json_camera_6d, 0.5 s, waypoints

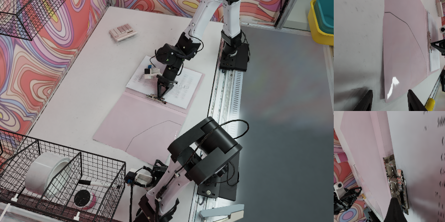R -31 -64 951, -42 87 26, 40 -9 91, 0. L -38 207 782, -20 -35 91, 29 -91 -29, 49. Camera 810, 0 -51 -86
{"right": {"position": [-0.031, -0.064, 0.951], "rotation": [-0.816, -0.486, 0.314, 0.401, -0.085, 0.912], "gripper": 0.000}, "left": {"position": [-0.038, 0.207, 0.782], "rotation": [-0.937, -0.204, -0.283, 0.287, -0.914, -0.288], "gripper": 0.049}}

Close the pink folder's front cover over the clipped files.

{"right": {"position": [-0.028, -0.063, 0.958], "rotation": [-0.804, -0.499, 0.323, 0.421, -0.095, 0.902], "gripper": 0.000}, "left": {"position": [-0.037, 0.207, 0.784], "rotation": [-0.939, -0.207, -0.273, 0.285, -0.915, -0.285], "gripper": 0.050}}
